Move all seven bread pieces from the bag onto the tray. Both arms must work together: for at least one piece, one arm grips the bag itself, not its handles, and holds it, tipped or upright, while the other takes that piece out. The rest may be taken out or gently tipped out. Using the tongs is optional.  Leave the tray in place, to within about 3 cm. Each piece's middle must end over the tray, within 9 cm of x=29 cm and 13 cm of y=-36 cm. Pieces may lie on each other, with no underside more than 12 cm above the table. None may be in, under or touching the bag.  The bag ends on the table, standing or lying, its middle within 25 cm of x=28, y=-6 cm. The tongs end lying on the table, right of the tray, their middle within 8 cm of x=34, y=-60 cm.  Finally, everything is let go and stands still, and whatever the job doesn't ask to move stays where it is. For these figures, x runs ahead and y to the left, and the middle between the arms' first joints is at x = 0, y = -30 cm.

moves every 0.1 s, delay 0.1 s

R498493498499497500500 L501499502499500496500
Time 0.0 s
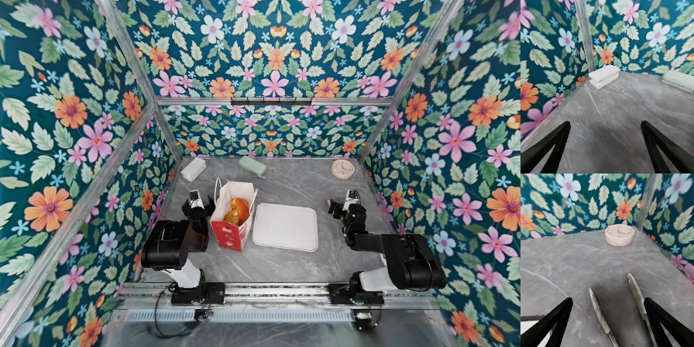C551 R599704372515541590598504482093 L427698372469522593595504531093

R495486496499494499500 L501498504498501491500
R491470492498488498500 L503492506496501483494
R487458490498484498500 L505483509496501476494
R481450487495478497500 L505475506494499468491
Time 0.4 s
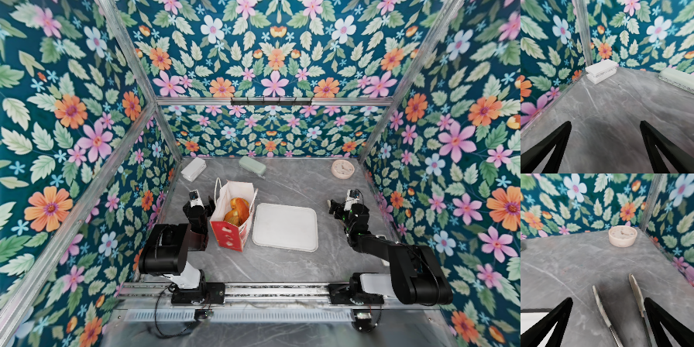C551 R598698370509541591599504488093 L428698373473528592595496529089

R475450482492473497500 L507478500489498462495
R466460476488470497500 L510479490485497458492
R459468471486469498500 L513478483482497456495
R450477467484468500490 L517474474481496455492
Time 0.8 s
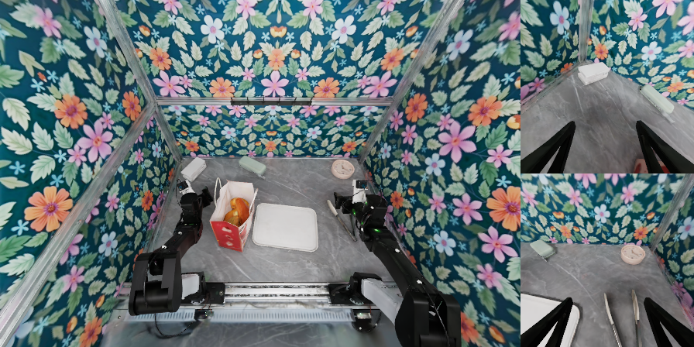C551 R593676367491539592600501509093 L429685374483538591588465531079

R446479465485468502490 L520468468480496455495
R443477464486469504488 L525463461480495454492
R440474463488469505493 L527459456480495454495
R441471463489470505490 L530459450479495455492
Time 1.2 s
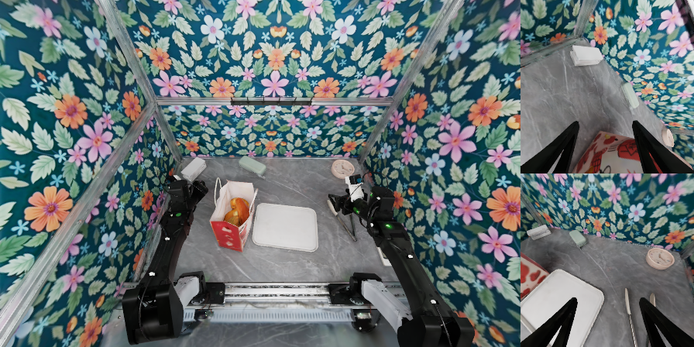C551 R578665359465547581593505538079 L434670368499553585565436541069

R443469464490470505494 L533459445478495455495
R444469465489471505491 L536463442476494456492
R445470465489471505493 L538466440475494456495
R452475467490474504492 L539475440473494458492
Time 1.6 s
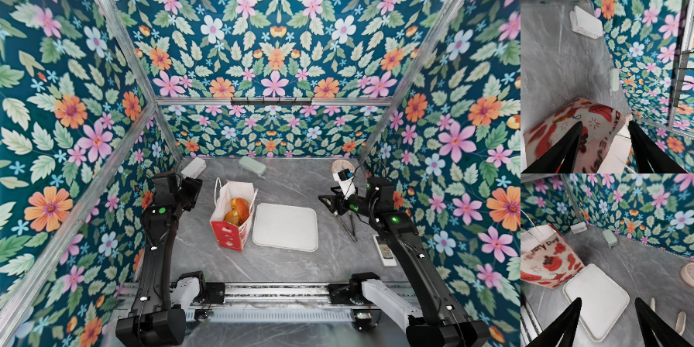C551 R560653351441550563577513562067 L442654356518562577533423554060

R459478470491477503500 L539481440471494459495
R471485476492483502500 L538490442469493460500
R478490481494487502500 L537496444467493462500
R488496486495492501500 L535503447465492464500
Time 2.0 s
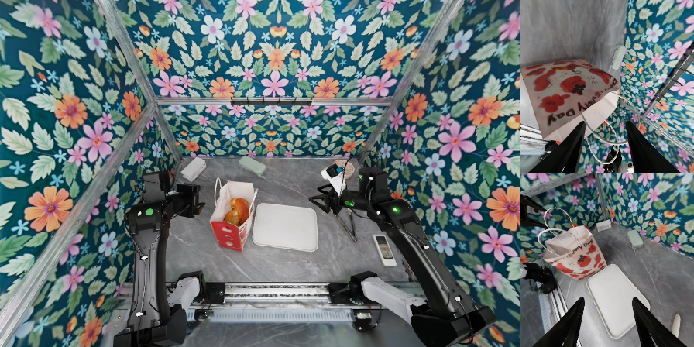C551 R547645344427551545561520577062 L453646340540568561498434575054

R493498490497494501500 L533506449464492466500
R496498494498496501500 L529506455466492470500
R496498495499497501500 L526505460469493474500
R497497496499497501500 L520503469476495480500
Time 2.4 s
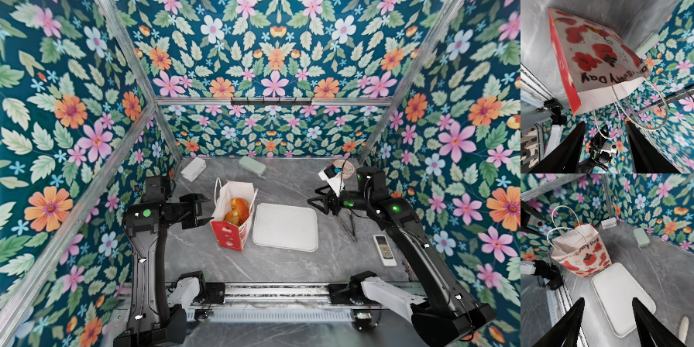C551 R546645342426552542559522578062 L460649329554571545479459589054

R497497496 L516502475481496484500
R497497496 L512501481486498489500
R497497496 L509501486490499492500
R497497497 L507500489492499494500
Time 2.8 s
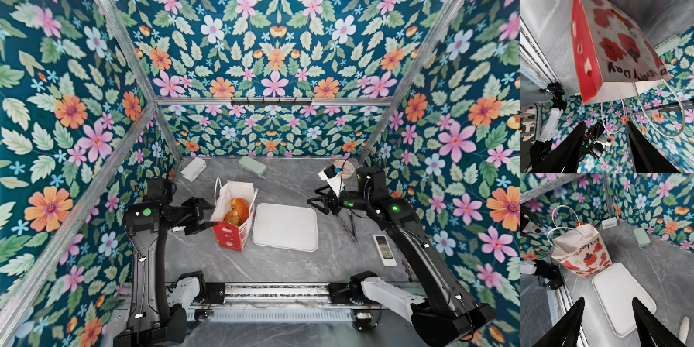C551 R546645342425552542559522578062 L463649324560570538472474592054

R497497497 L506500490493500495500
R497497497 L505500491494500495500
R497497496 L505500491494500495500
R497497496 L505500491495500496500
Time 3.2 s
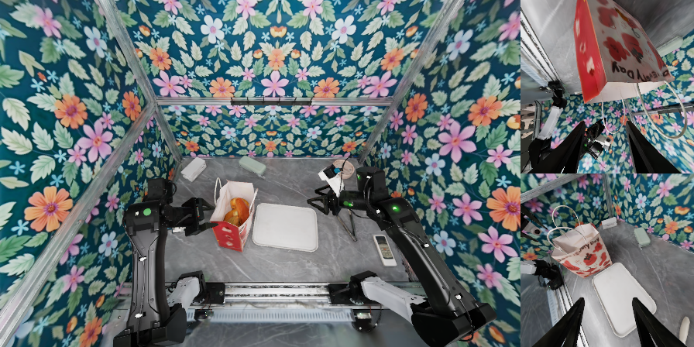C551 R546645342425552542559522578062 L463649324561570537471476593053

R497497497 L505500491495500496500
R498497497 L505500491495500496500
R498497497 L505500491495500496500
R498498497 L505500491495500496500
R498498498 L505500491495501496500
R498498498 L504500493496501497500
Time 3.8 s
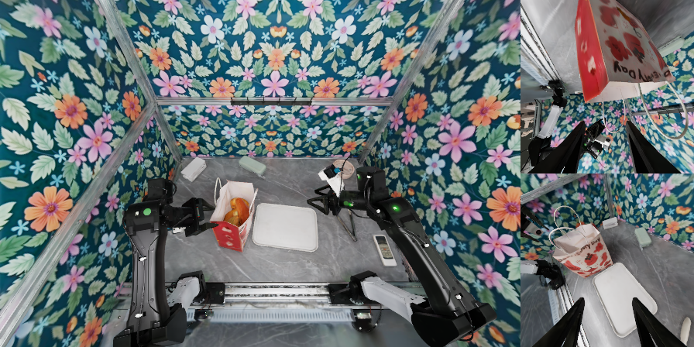C551 R546645342425552541558523578062 L464649323561570536471478593053

R498498498 L504500494497501497500
R498498498 L504500494497500497500
R498498498 L504500495497500497500
R498498498 L503500495497500497500
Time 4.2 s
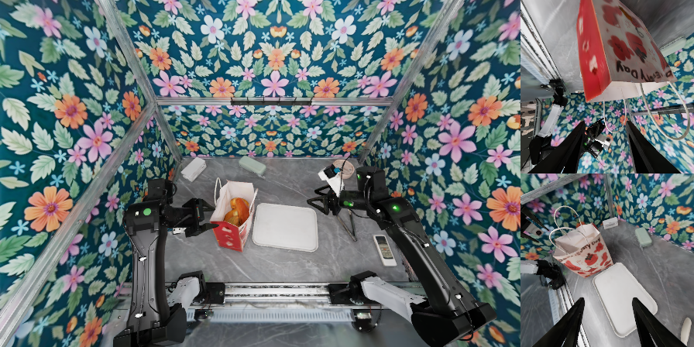C551 R546645342425552541558523578062 L464649323562570536470479593053

R499499498 L503500495498501498500
L503500495498501498500
L503500495498501498500
L503500495497501498500
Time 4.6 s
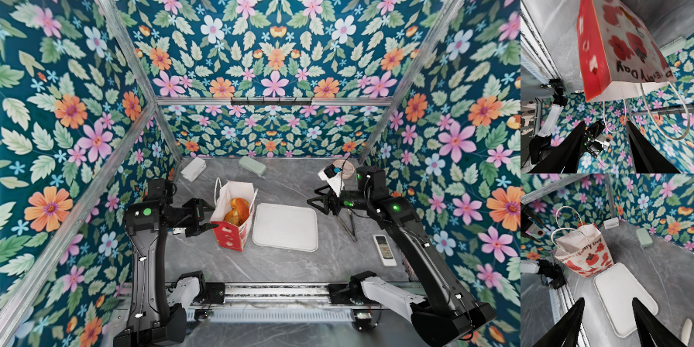C551 R545644342424551540557523579062 L464649323562570536470479593053

L503500495497501498500
L503500495498500498500
L503499496
L503499496
L507506497494506498500
L511513498491512497500
L514520498488517497500
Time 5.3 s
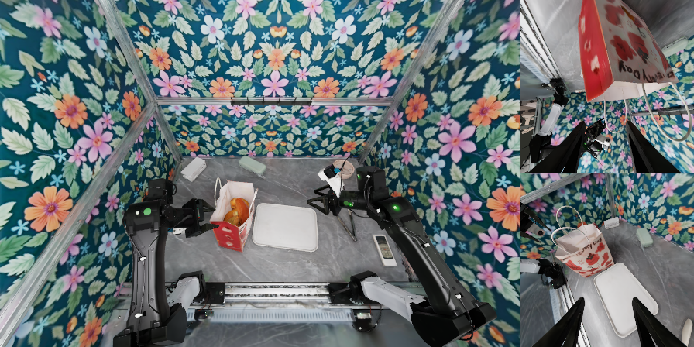C551 R545645341424552540557523579062 L465650323563570533472481594053

L516522498487519497500
L516521496489518497500
L516520495490517497500
L514518493491515497491
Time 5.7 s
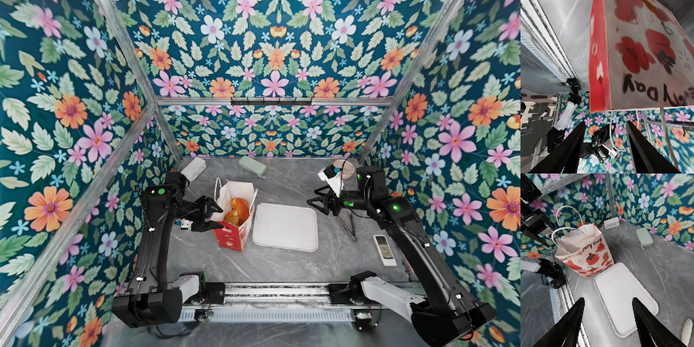C551 R545645341424552540557523579062 L469658325568572512488495599053

L512518493491514497491
R496500503506497495500 L509519493492511498486
R492502506512494489500 L508520492494508498491
R490503509516492485500 L506512492496505498460
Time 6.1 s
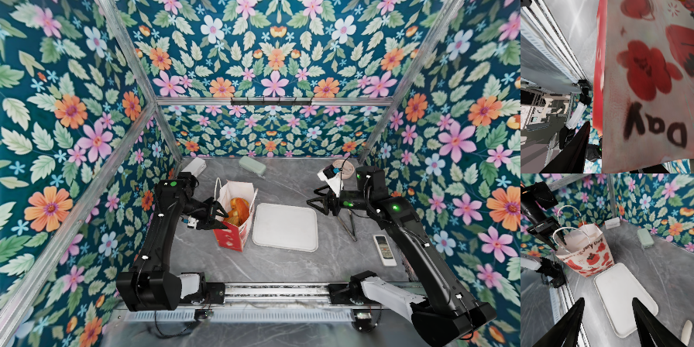C551 R544644341424552539555521581062 L472664325570572498501503600039

R493506513518493482500 L504506495498503499463
R495507514520493481500 L501503495497501500484
R495507514520493480500 L500502495497501500495
R495507514521493480500 L500503495497501500495
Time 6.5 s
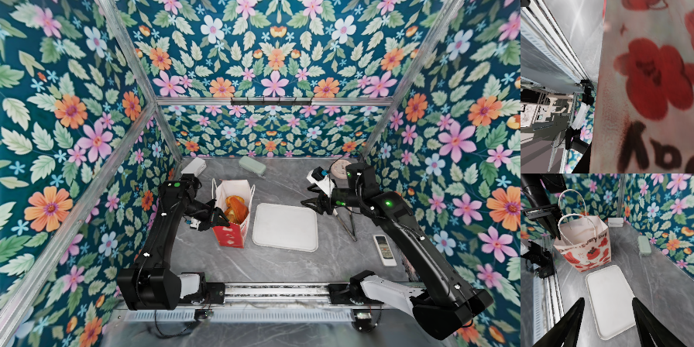C551 R539645343427556539545496589062 L473666324571571496503503600006

R495506514521493479500 L500502495497501500495
R495506514521493479500 L497491496502500500495
R494505514521493480500 L495481496506499500495
R495505514520493480500 L496476498510502502495
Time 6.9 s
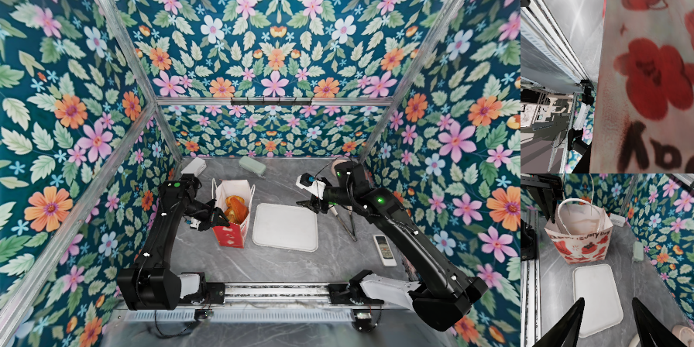C551 R535645344432560541532474591062 L473666324571571496503503600006

R495505514520493480500 L497472501515505503495
R494503514521492480500 L501479508520509505495
R493503512521492480500 L504487512522512507495
R493503512520492479500 L506495515523513510495
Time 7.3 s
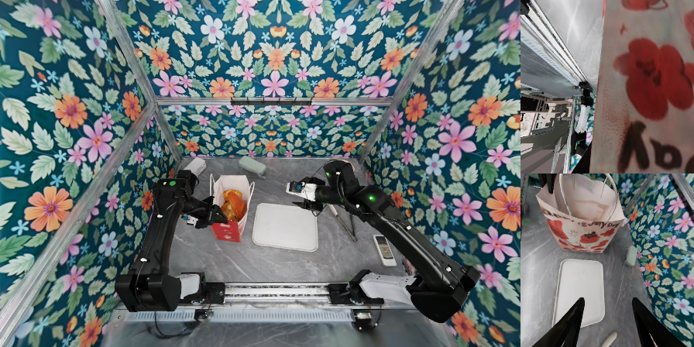C551 R531646346437564545515453587062 L472662325567574500506495600006

R493502512520492480500 L507497520525514511495
R493501512520492480500 L506498524527513513495
R494502511520492480500 L505499526527512515495
R493501510520492479500 L504501527527512517495
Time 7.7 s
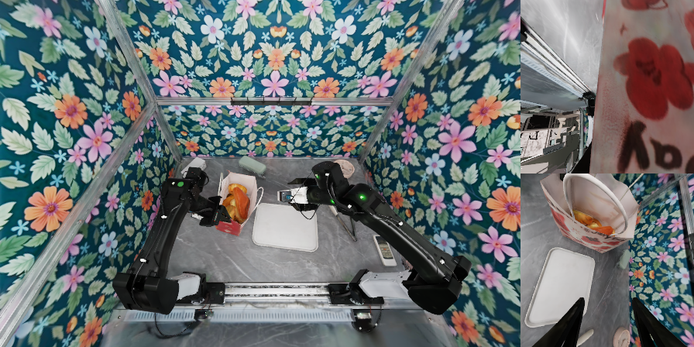C551 R526646346442566548494437578062 L474664327559581502520483597006

R493500510520492479500 L503502528526511518495
R492500509520492479500 L502504529526510519495
R493500508520492479500 L501506531525510520495
R493500507520492479500 L501508532524509521495
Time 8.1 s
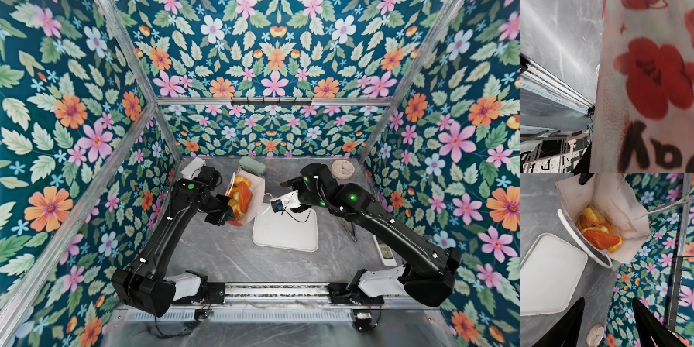C551 R521646346447566552472428563062 L476668331545589508536474590006

R493500508520492479500 L501509533524509521495
R493499507520492479500 L501509534524509522495
R493498507519493480500 L501508535524509521495
R497498507515496484500 L499501532522506516495
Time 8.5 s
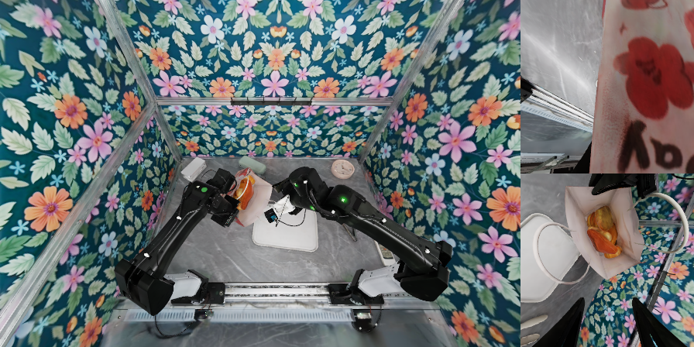C551 R515646345451566557451425544062 L478674334528595515551472581006

R498498507514497485500 L497496529518503510495
R499499507514497485500 L496491525515501506495
R497499506513497486500 L497489522514500504495
R500500506510499489500 L499489520512501502495
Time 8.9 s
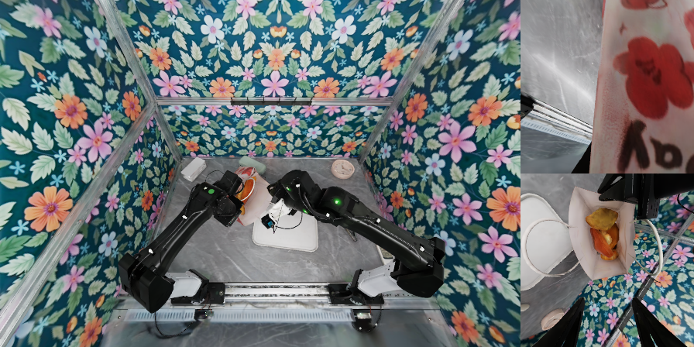C551 R512645345454565561438427530062 L478676337520596521557472577006

R501499507510500490500 L500489519512501502495
R501499506510500490500 L500489519512501501495
R499498505511499489500 L500489519512501501495
R497499505511499489500 L500489518512501501495
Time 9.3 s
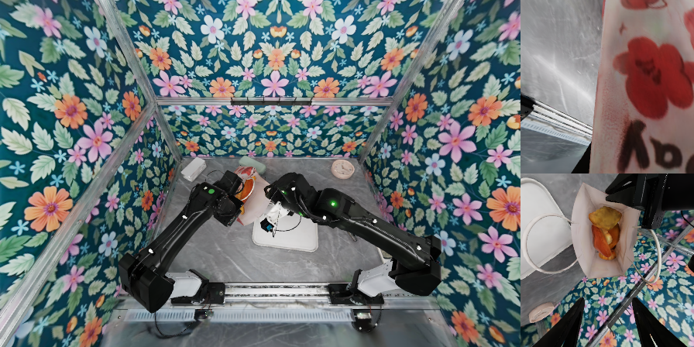C551 R510645344456564563431431521062 L478676337520596521557471577006

R500499506509501491500 L500489518511501501495
R503500507506503494500 L500489518511501502495
R505499508505504496500 L500489518511501502495
R506500508504504497500 L500489518511501502495
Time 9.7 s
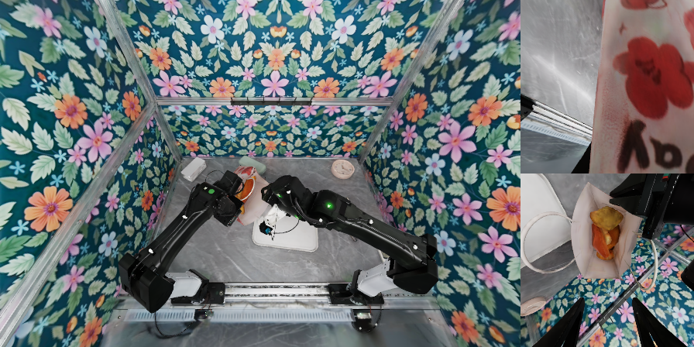C551 R508644343457563565426434514062 L478676337520596521557471577006

R505500508503504497500 L500489518511501501495
R505500507503504498500 L500489518511501501495
R505500507503504498500 L500489516511501501495
R505501507503504498500 L500489515510500501495
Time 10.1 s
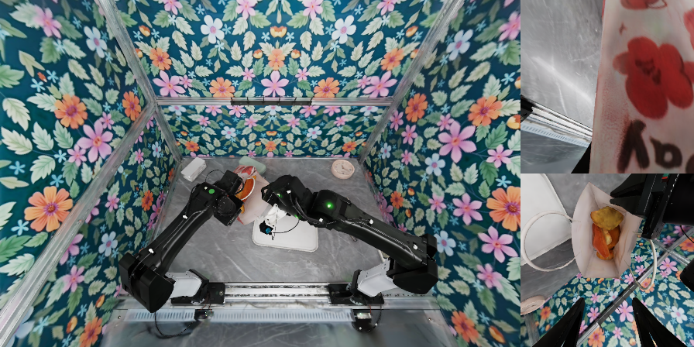C551 R509644344457562565425435513062 L478676338519596523558470576006

R505501507502505498500 L500490514509500501495
R505501507502505498500 L500490513509500501495
R505501507502505498500 L501490513509500500495
R506502507502505498500 L501490513509500500495
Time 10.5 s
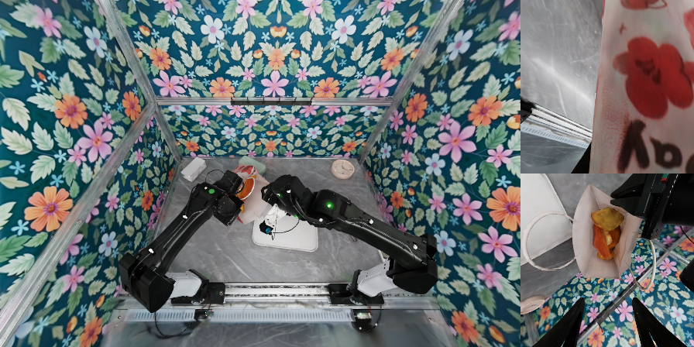C551 R508644344457562565425435513062 L478676338519595523558470576006

R506502507502505498500 L501490513509500500495
R505502507502505498500 L501490512508500500495
R506502507502505498500 L500490512508500500495
R506502507502505498500 L501490512508500500495
R505502507502505498500 L501490512508500500495
R505502507502505498500 L500490512508500500495
R505502507502505498500 L500490512508500500495
R506502507502505498500 L501490512508500500495
R506502507502505498500 L501490512508500500495
R505502506502504499500 L501490512508500500495
R504502505502504499500 L501490512508500500495
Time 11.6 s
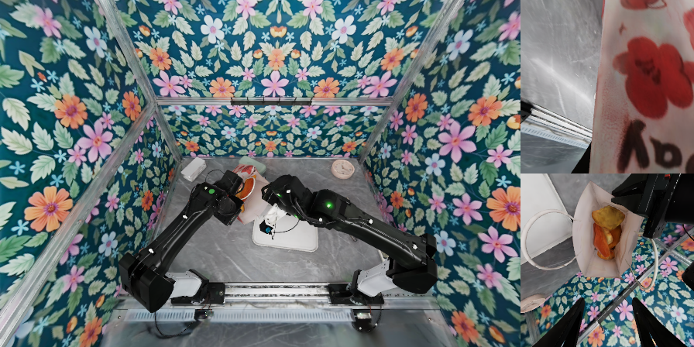C551 R509644344458562566425435513062 L478676338519595524558470576006

R504502505502503499500 L500490512508500500495
R504502505501503499500 L501490511508500500495
R503502505501503499500 L501491509507501500495
R503502504501503499500 L501492507506501500495
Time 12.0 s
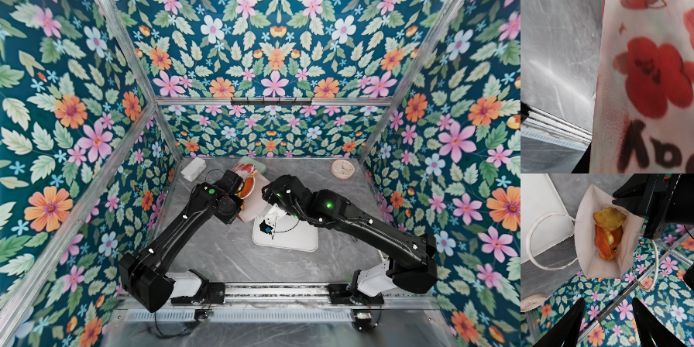C551 R509644344459562566425435513062 L478675340518595526558468575006

R503502504501503499500 L500492506505501500495
R503502504501503499500 L500492506505500500495
R503502504501503499500 L500492506505500500495
R503502505501503499500 L500492506504500499495
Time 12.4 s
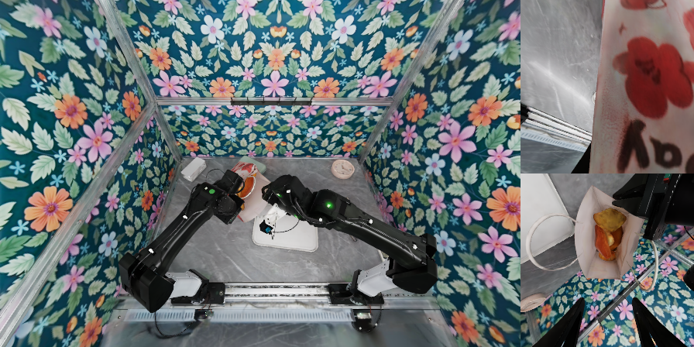C551 R509644344459562567425436513062 L478675340518595527558468575006

R503502504501503499500 L500492505504500499495
R502502503 L501492505504500499495
R502501503 L501492505504500499495
R502501502 L500492505504500499495
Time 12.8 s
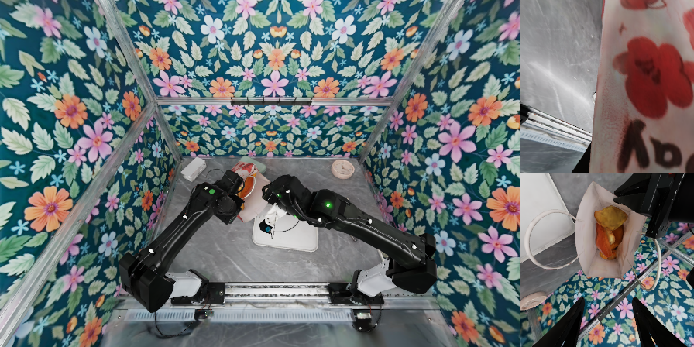C551 R509644345460562568424436514062 L478675340518595527558468575006

R502501502 L500492505504500499495
R502501502 L501492505504500499495
R502501502 L501492505504500499495
R502501502 L501492505504500499495
R501501502 L500492505504500499495
R501501501 L500492505504500499495
L501492505504500499495
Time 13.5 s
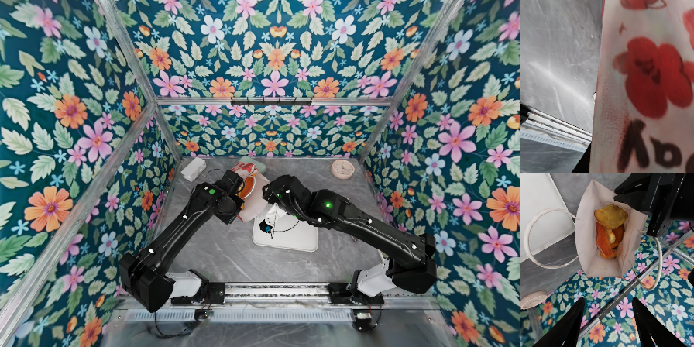C551 R510644345460562568424436514062 L478675340518595527558468575006

L501492505504500499495
L501492505504500499495
L500492505504500499495
L500492505504500499495
L500493505504500499495
L500493505504500499495
L500493504504500499495
L500493504504500500495
L500493504503500500495
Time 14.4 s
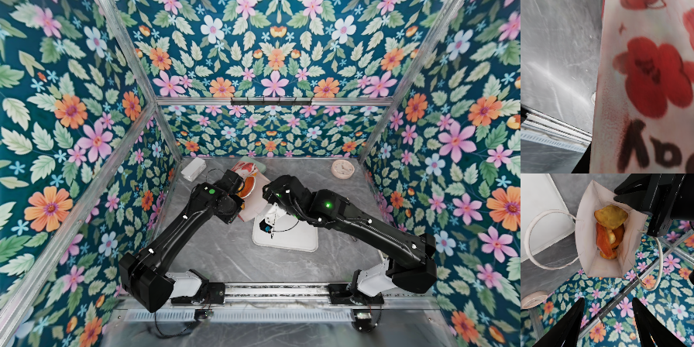C551 R510644345461562568425436515062 L478675341518594528558467575006

L500493503503500500495
L500493503503500499495
L500494503503500499495
L500494503
R493515514499498498500 L500494503
R486529529498497497500 L500494503
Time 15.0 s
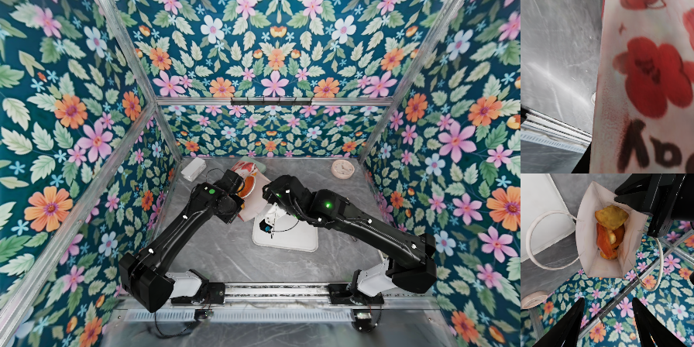C551 R510644345461562568425436515062 L478675341518594528558467574006

R479540540498495495500 L500494503503500499495
R474543544498493496500 L500494503
R470536538499492499500 L500494502
R469528535501492502500 L500496502
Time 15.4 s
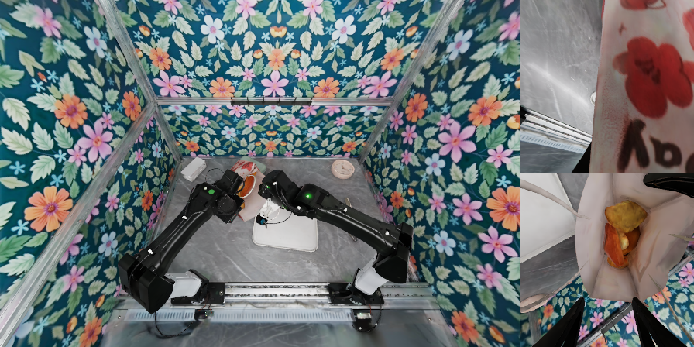C551 R506659358467568565420443518062 L478674341518594529558466574006

R470523532502493503500 L500497502
R470520532503494504500 L500497502
R472519533503496504500 L500497502
R475522536502497503500 L500497501
